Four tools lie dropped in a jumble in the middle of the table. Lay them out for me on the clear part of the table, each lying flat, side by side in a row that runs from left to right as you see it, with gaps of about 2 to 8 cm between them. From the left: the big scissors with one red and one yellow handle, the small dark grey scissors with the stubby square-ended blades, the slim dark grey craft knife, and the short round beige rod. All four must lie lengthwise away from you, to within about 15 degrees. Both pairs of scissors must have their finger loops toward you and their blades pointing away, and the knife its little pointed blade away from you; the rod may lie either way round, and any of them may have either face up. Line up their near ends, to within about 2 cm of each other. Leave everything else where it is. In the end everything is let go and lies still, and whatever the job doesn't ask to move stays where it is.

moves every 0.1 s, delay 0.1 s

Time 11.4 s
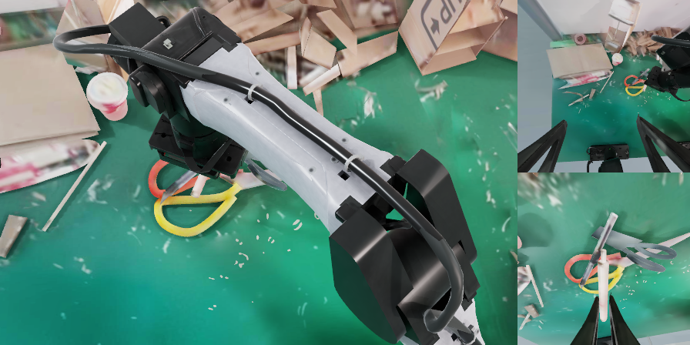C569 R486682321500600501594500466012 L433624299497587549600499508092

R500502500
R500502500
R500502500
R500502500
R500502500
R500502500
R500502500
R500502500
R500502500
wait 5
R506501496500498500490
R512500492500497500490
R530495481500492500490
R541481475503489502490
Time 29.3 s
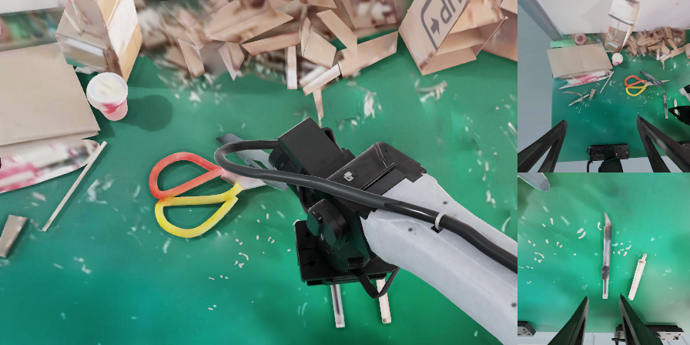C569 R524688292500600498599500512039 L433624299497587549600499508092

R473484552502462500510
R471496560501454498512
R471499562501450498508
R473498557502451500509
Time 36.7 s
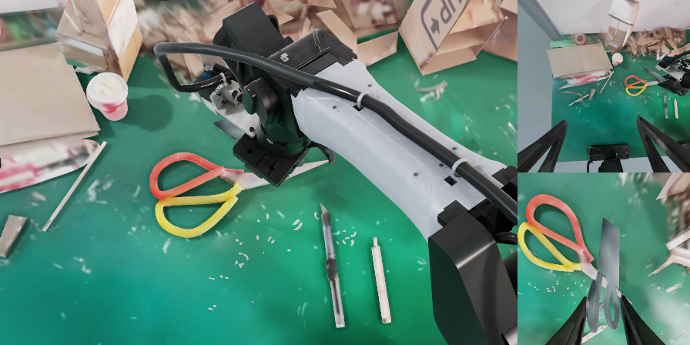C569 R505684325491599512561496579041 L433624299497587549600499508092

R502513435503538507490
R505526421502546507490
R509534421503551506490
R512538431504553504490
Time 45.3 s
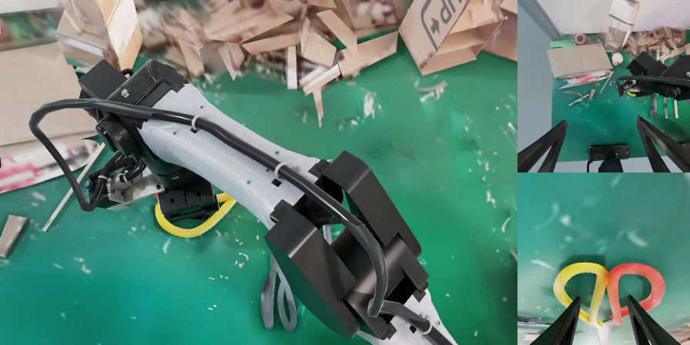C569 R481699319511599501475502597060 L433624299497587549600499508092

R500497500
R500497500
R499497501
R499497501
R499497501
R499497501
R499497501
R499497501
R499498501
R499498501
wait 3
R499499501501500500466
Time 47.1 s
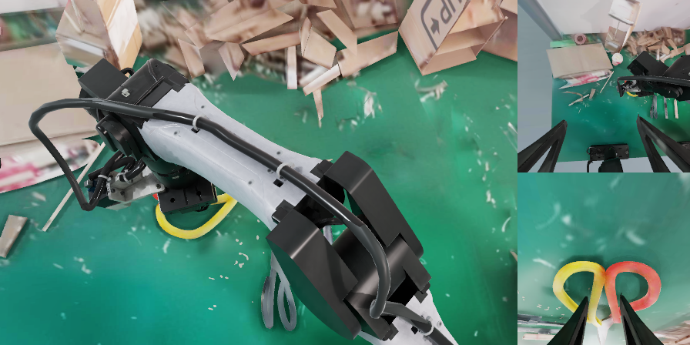C569 R481699319511599502475501597039 L433624299497587549600499508092

R494488505502500503487
R495483505502500502490
R498482501
R500479493500501500490
R499476486499501500490
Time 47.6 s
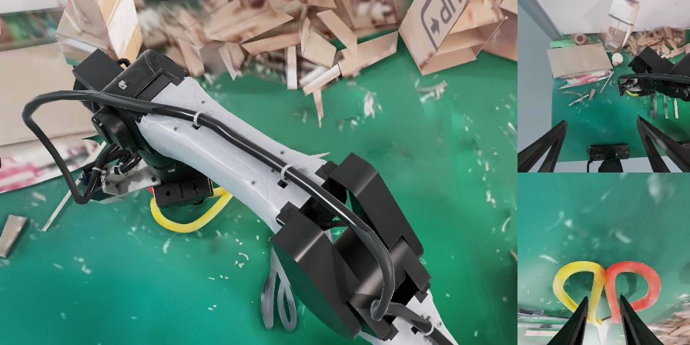C569 R480695320510599503475500597039 L433624299497587549600499508092

R496475480
R492477476501500501490
R493486479
R498497483
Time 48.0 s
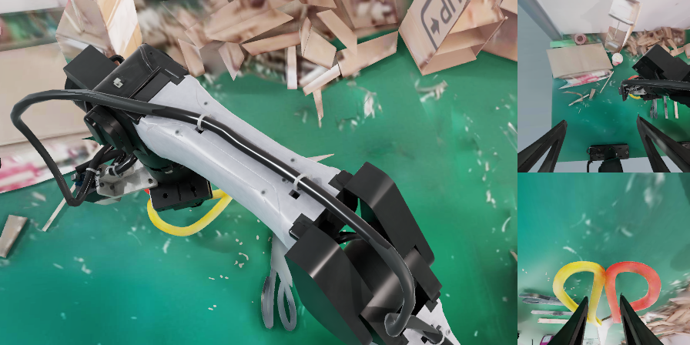C569 R480688317509600503476499597039 L433624299497587549600499508092

R502505490
R504506492498501498490
R503505493
R503504493
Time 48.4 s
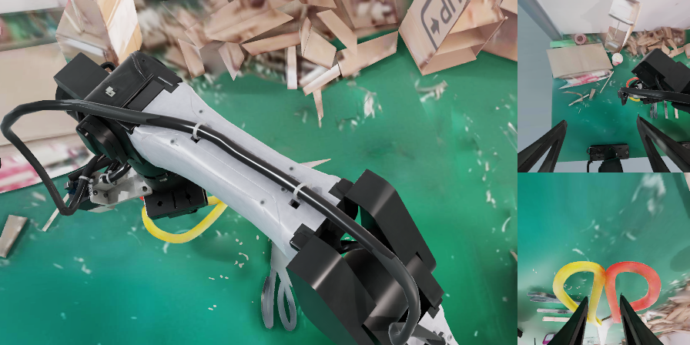C569 R479686314509600503475499597039 L433624299497587549600499508092

R500501495
R499500496
R498499498
R499499498
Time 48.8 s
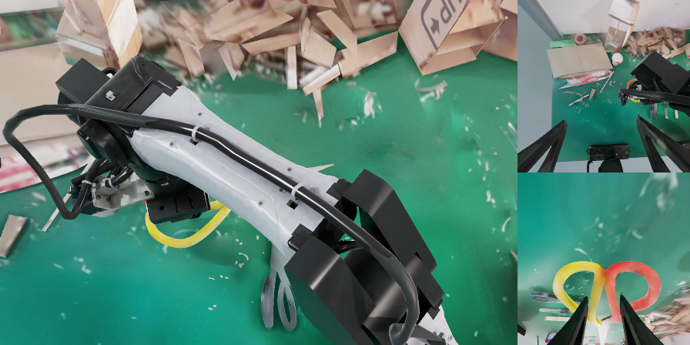C569 R480687313511599502476500597039 L433624299497587549600499508092

hold
hold
hold
hold
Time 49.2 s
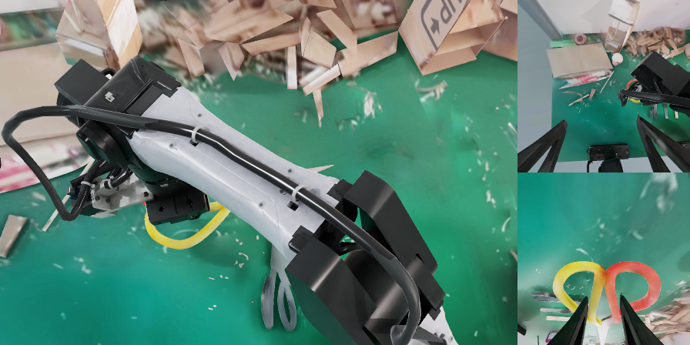C569 R479687312510599502475500597039 L433624299497587549600499508092

hold
R499500494500491500490
R498499488500481500490
R494499475500460500490
R491500466501443499490
R491508459501432498490
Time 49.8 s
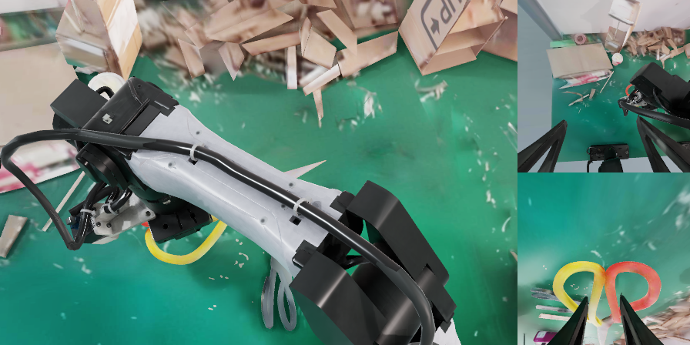C569 R479687306509600504455501589039 L433624299497587549600499508092

R491517457502426498490
R495524462502428496490
R498525466502431495490
R500522481502450496490
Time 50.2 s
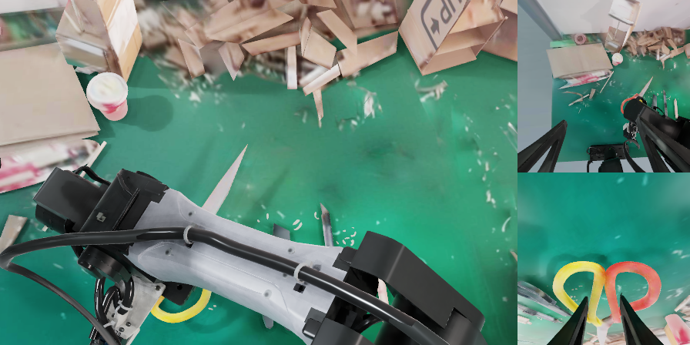C569 R475692290502600509408498539039 L433624299497587549600499508092

R501518492502467497490
R501512500502482498490
R501508502501490498490
R500505502501494499490
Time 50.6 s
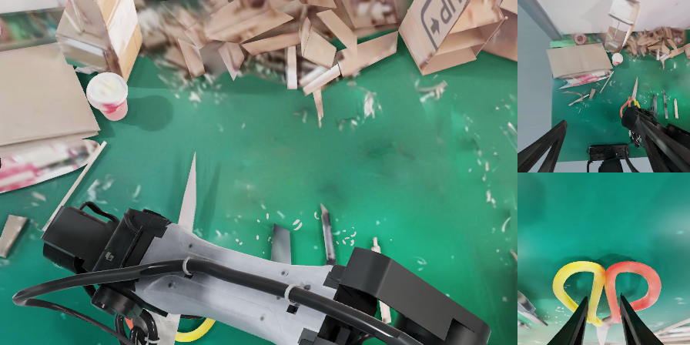C569 R476698286501600509400500507039 L433624299497587549600499508092

R500504503501496499490
R500504503501497499490
R500503503501497499490
R500503503
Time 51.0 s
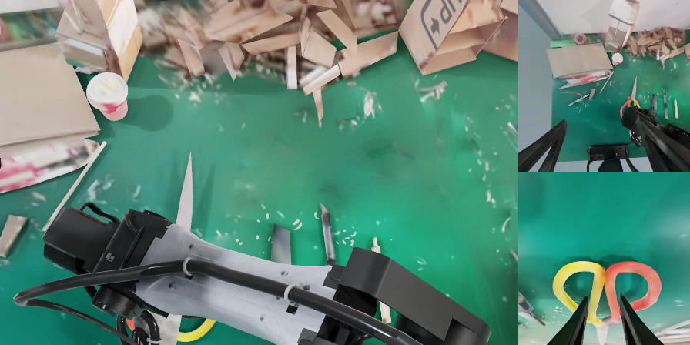C569 R475698286500600510400500505039 L433624299497587549600499508092

R500503503
R500503503
R500503502
R501503502
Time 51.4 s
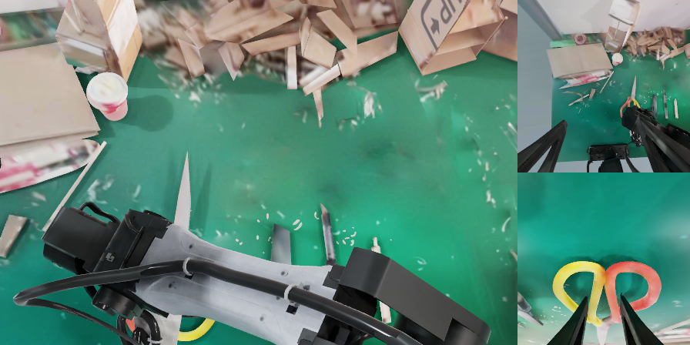C569 R475698286500600510400500503039 L433624299497587549600499508092

R501503502
R501503502
R501503502
R501503501
R501503501
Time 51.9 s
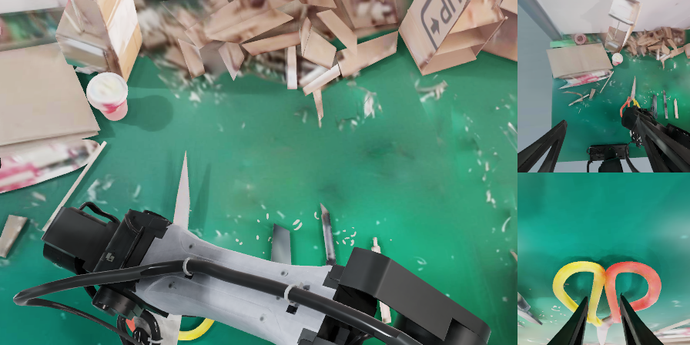C569 R475698286500599510400500502039 L433624299497587549600499508092

R501503501
R501503501
R501503500
R501502500
hold
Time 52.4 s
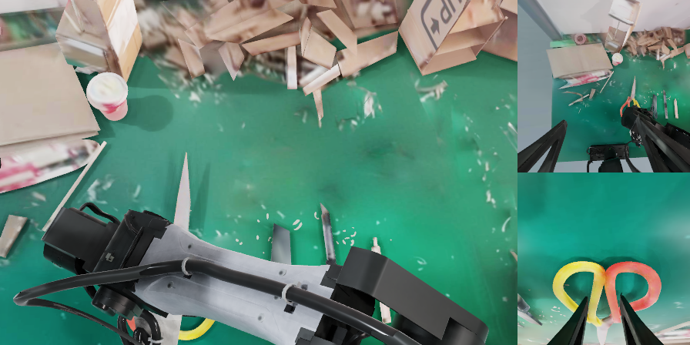C569 R475698286501599510400500502039 L433624299497587549600499508092

hold
hold
R500500500500500500517
R500500500500500500517
R495489502501500501512
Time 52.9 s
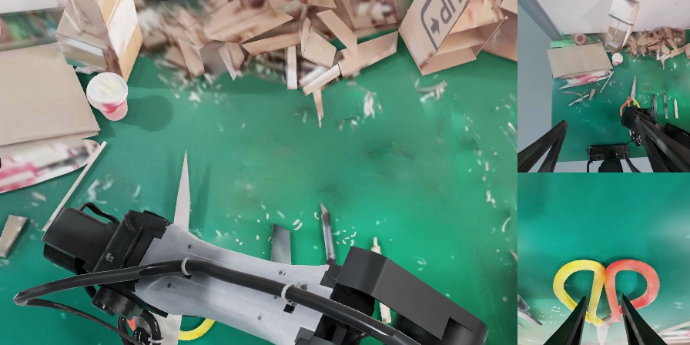C569 R475698286501599510400500502049 L433624299497587549600499508092

R490478504501500503500
R490460504502501504500
R494447503501501503500
R506436503500504503500
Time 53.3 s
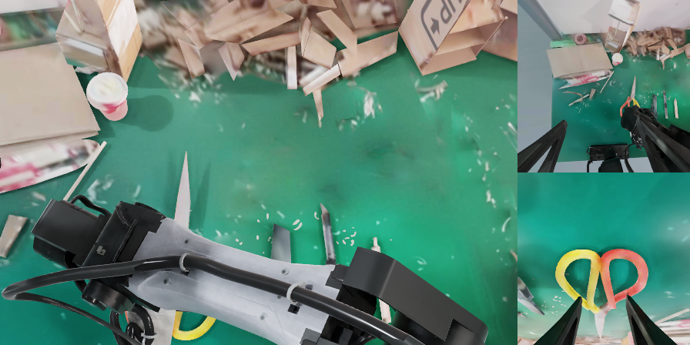C569 R475693287502599510400502502055 L433624299497587549600499508092

R513427505500507506500
R531429508498512507512
R546437513496517507512
R556450513494520506515
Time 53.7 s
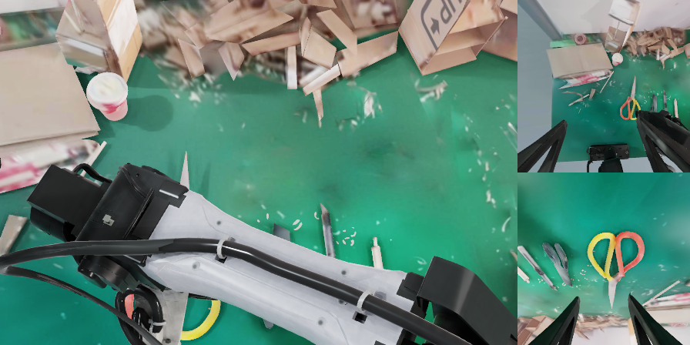C569 R483674289504600509400504509064 L433624299497587549600499508092

R557460509493521506510
R547474502493517505508
R535484498493514505500
R518491494494508504500
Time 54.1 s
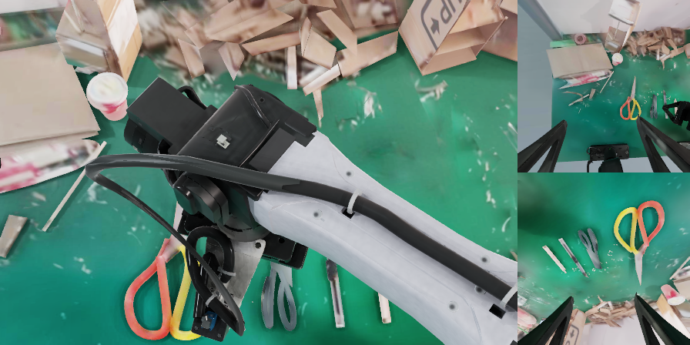C569 R501662295503600505404501529079 L433624299497587549600498508092

R508495492495504503500
R502495491496502503500
R502495492497502503500
R502495492497502503500
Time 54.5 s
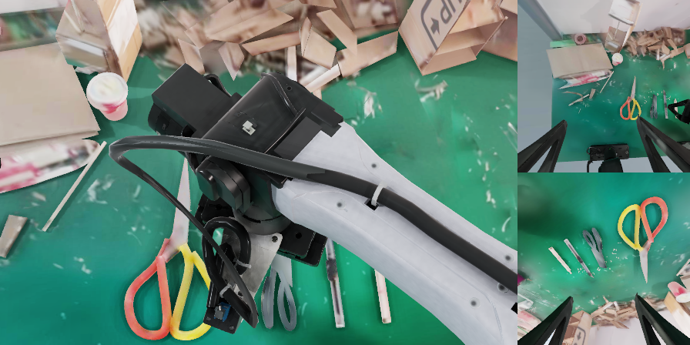C569 R503662295502600502405501532079 L433624299497587549600498508092

R502495492497502503500
R502496494498502502500
R501497496
R501499498
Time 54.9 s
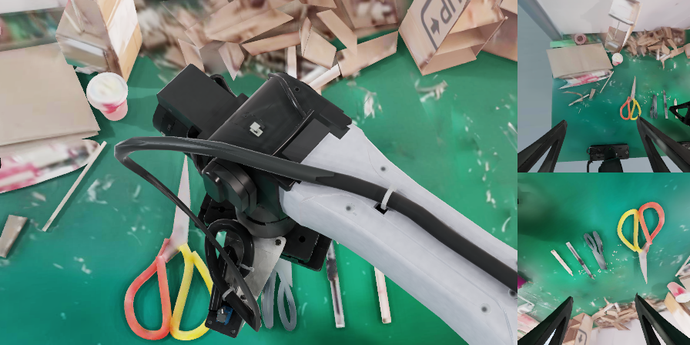C569 R504661294500600500406500534079 L433624299497587549600498508092

hold
hold
hold
hold
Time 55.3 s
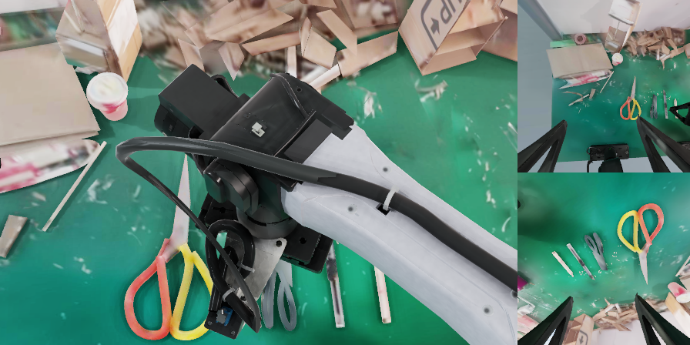C569 R504661293500600500406500534079 L433624299497587549600498508092

hold
hold
hold
hold
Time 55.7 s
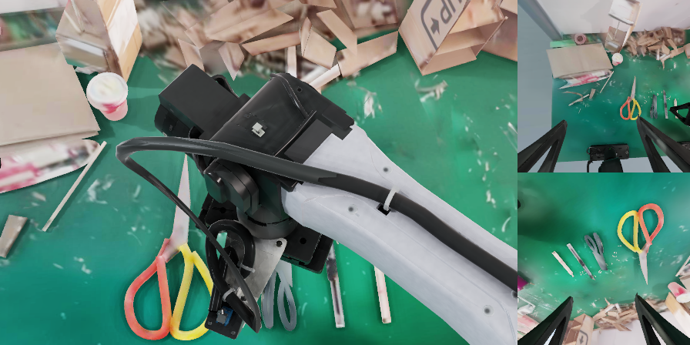C569 R504661293500600500406500534079 L433624299497587549600498508092

hold
hold
hold
hold
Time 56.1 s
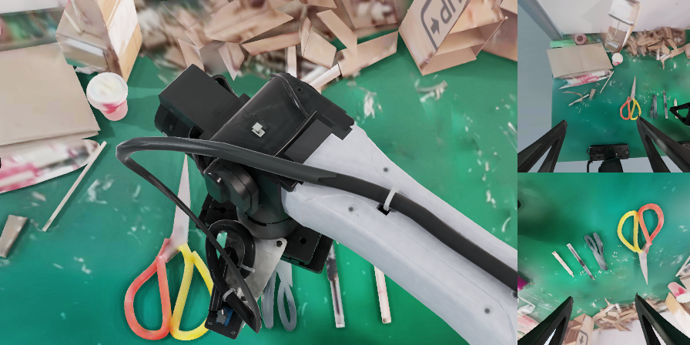C569 R504661293500600500406500534079 L433624299497587549600498508092

hold
hold
hold
hold
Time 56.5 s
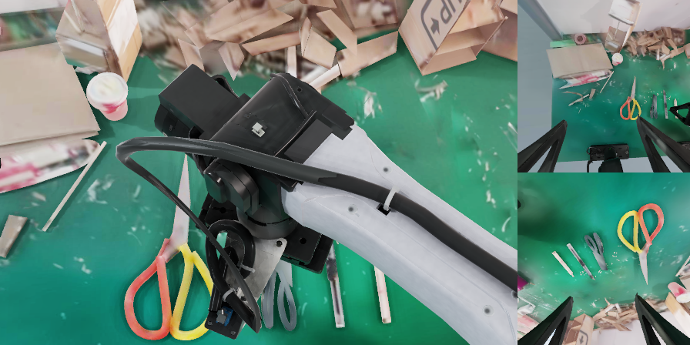C569 R504661293500600500406500534079 L433624299497587549600498508092

done
